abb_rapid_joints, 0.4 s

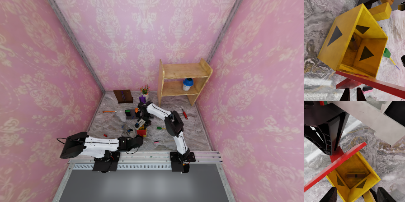R joints 45 119 100 -73 -30 -98, 217 29 107, -40 31 -86, 61 79 0, 54. L joints -78 76 30 -10 -26 -105, 132 31 63, 53 -41 -74, 38 -67 64, 11. Camera -111 -54 898, 62 0 -79, 0 -100 0
T_ROB_R: MoveAbsJ [45.1,119.4,99.7,-73.0,-29.7,-98.4], vmax, fine, tool0;
T_ROB_R: g_MoveTo 54.5;
T_ROB_L: MoveAbsJ [-78.1,76.0,30.1,-9.7,-26.3,-104.6], vmax, fine, tool0;
T_ROB_L: g_MoveTo 10.8;

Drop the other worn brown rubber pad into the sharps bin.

T_ROB_R: MoveAbsJ [43.1,121.6,107.4,-80.8,-29.5,-97.2], vmax, fine, tool0;
T_ROB_R: g_MoveTo 54.3;
T_ROB_L: g_MoveTo 10.2;
